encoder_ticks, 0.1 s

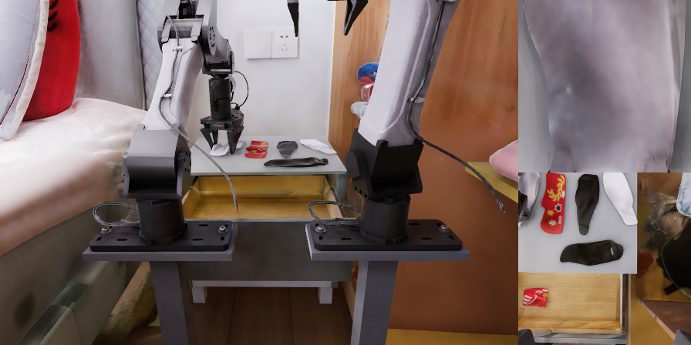R joints 16 77 99 -84 8 14, 276 -101 634, 47 0 -88, 1 -100 0, 92. L joints -3 139 117 -67 0 17, 468 135 337, 0 0 -100, -35 -94 0, 55. Camera -409 -1 594, 93 4 -35, 3 -100 -3
2232,2926,3170,1095,2140,2205,92,2015,3628,3378,1280,2053,2240,55

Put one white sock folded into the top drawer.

2232,2926,3170,1095,2140,2205,92,2016,3622,3383,1263,2052,2241,50
